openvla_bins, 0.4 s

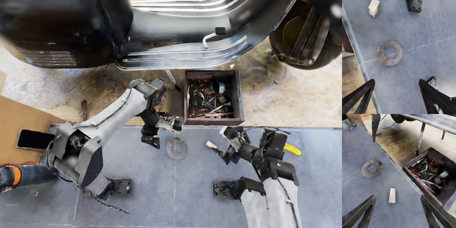R 200 103 673, -59 -26 76, 62 -75 23, 91. L -38 90 678, 32 70 64, -29 72 -63, 91. Camera 775, -1 -30 -95

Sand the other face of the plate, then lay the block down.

done
